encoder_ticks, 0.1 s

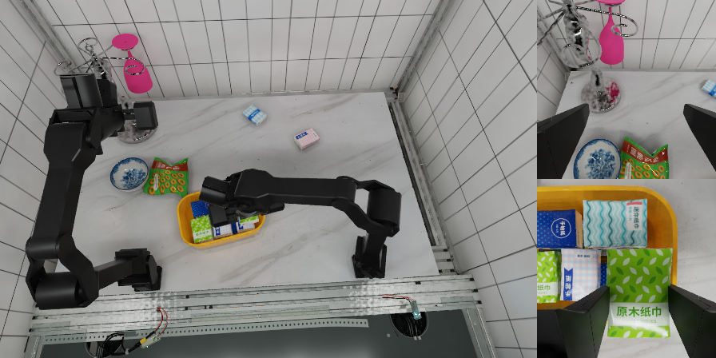R joints 72 101 78 -58 14 58, 149 24 112, 27 7 -96, 22 -98 -1, 44. L joints 0 69 74 -43 -1 0, 351 306 306, 79 1 -62, 1 -100 -1, 86. Camera -169 -16 893, 47 -3 -88, -6 -100 0
2867,3199,2938,1390,2207,2712,44,2046,2828,2886,1556,2036,2048,86

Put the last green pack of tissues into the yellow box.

2867,3199,2938,1389,2207,2712,38,2046,2828,2886,1556,2036,2048,86
